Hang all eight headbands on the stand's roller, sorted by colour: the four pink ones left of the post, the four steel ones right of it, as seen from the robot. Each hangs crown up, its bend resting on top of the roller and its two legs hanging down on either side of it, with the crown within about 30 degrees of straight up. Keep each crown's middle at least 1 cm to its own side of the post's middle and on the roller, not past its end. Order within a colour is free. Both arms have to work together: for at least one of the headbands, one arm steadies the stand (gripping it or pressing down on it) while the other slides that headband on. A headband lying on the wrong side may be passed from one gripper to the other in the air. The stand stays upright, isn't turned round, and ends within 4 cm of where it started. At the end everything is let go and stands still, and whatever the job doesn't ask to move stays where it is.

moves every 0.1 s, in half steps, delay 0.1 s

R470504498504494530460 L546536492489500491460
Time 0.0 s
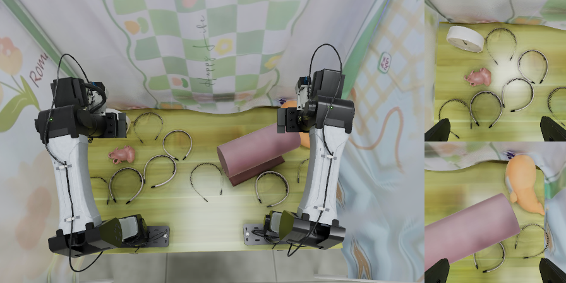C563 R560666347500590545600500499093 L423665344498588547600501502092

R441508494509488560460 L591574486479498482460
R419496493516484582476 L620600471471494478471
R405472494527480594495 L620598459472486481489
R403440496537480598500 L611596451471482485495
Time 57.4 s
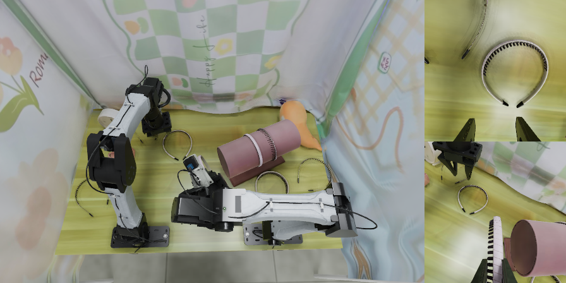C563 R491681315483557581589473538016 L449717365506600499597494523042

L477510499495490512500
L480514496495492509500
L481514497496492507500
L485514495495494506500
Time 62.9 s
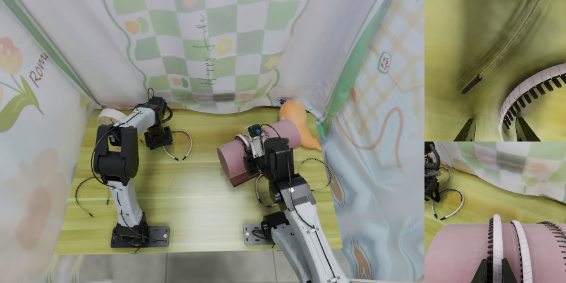C563 R526687338467559574591501541016 L445741363500600497596501529042

L503506500
R501498498500502500514 L503506500499500502460
R504494495500502500511 L502506501499500502460
R505476485499502502508 L500504500499500502483
R502460476497502503500 L500504500
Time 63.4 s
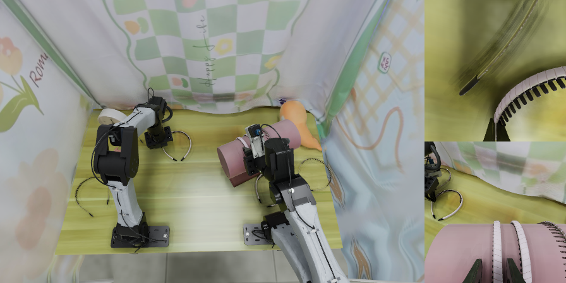C563 R526687337467559574591501541026 L446741363501600497596500529003

R480416475494504516522 L500498500
R457380479492506530522 L500490500
R428362483482510542511 L503462503500504500498
R411364484471514549500 L506434505503506497498
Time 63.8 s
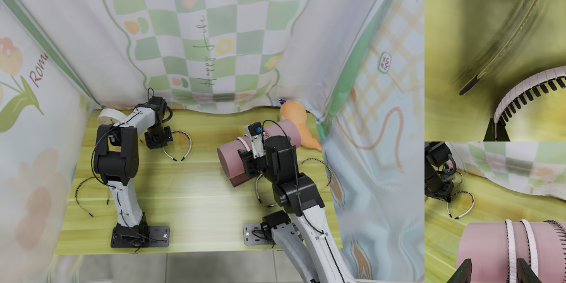C563 R522676332461560569590510543047 L446741362501600496596501529002

R411378484467518548500 L524406515516520482498
R422392483466522545500 L542384525529532467498
R457432492477522530500 L561366524543548450498
R484462500489520519500 L574360521551560441498
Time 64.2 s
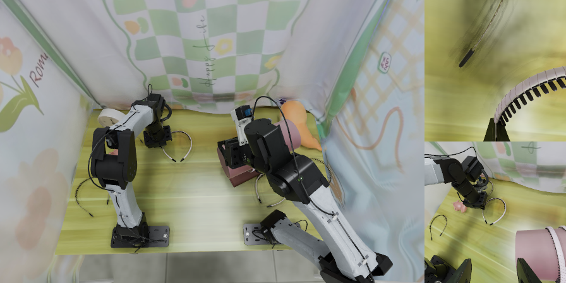C563 R506657328448562559586535538047 L448733360507600496598494521002

R503486503493516508500 L577362506555568439498
R503490503496510505500 L577370493559574440498
R503488500500508503500 L576372479561576444498
R502486501500506503500 L573368473567576447498
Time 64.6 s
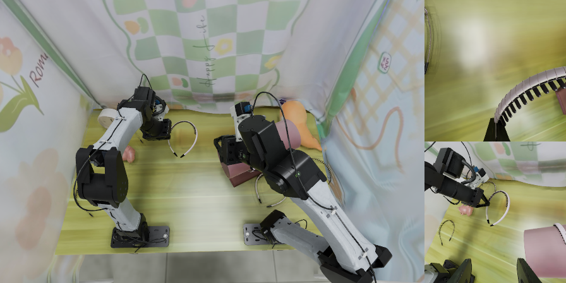C563 R505656328449562559586540531047 L458715362535592514593466487002

R502490501 L571362466573574449498
R502492501 L567360460576574452498
L562358450580572456498
L557360443585570457498
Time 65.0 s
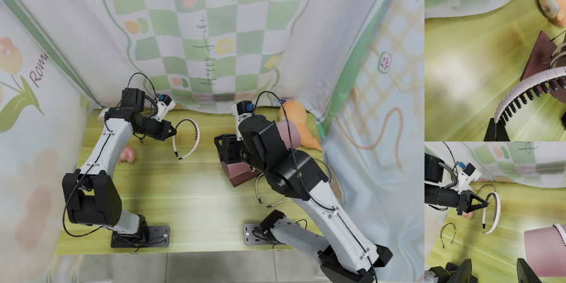C563 R505655328450562561586541529047 L466698357562575525573458446002

L549368437584564461498
L542376433581560464498
L530410450556542475498
L520438467537528482498
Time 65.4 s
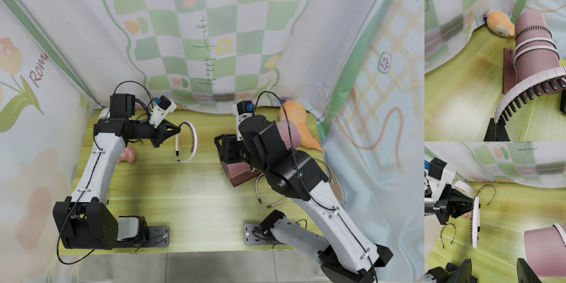C563 R505654328450561561586541529047 L472681350580553529547475416002

L513462482520516489498
L507472485513510490498
L506474487512508492498
L505474488511508491498
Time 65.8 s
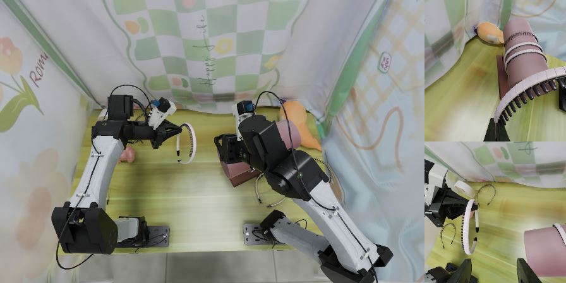C563 R505654328450561561586541529047 L474678348584547527540480411002

L504476490511506494498
L502482494507504495498
L503490497
hold
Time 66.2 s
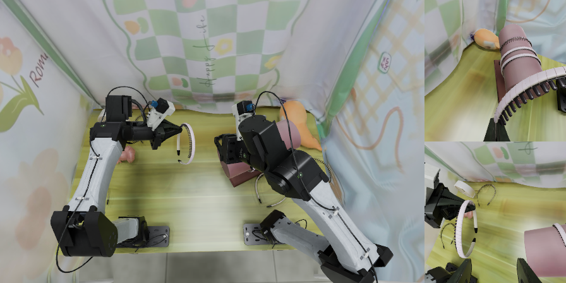C563 R505654328450561561586541529047 L474676347586543527537482409002

hold
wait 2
R462498499503504500500
R423496497506508500500
R410496507507516501500
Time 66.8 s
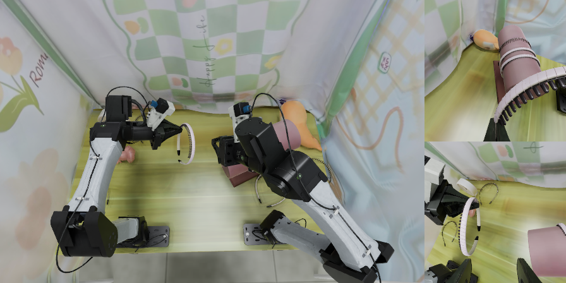C563 R501654326448561559585541533047 L474675347586543526537482409002

R419502523509526502500
R446510538507528504500
R465514547506524505500
R480520551505518504500
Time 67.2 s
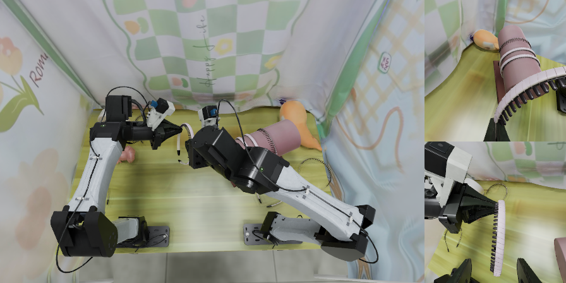C563 R485656328451560563587539531047 L474675347586543526537482409002

R480538551503512500500
R490542536500508497500
R500538521498506493500
R505526512498504493500
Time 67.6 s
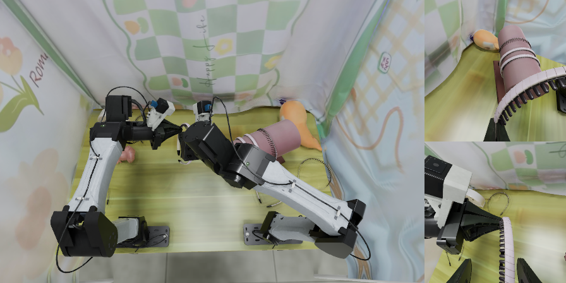C563 R481658333452557566587541528047 L474675347586543526537482409002

R505520510
R505520510
R506518511
R505518510
R503512505
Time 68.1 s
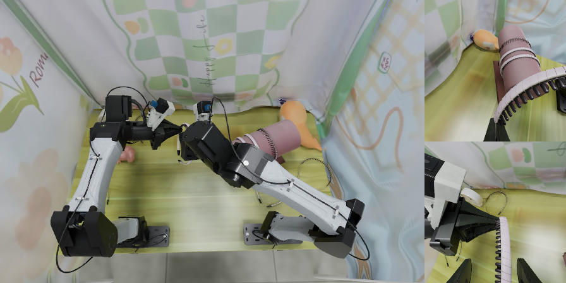C563 R481659334453559566587540527047 L474675347586543527537482409002

R502506504
hold
hold
hold
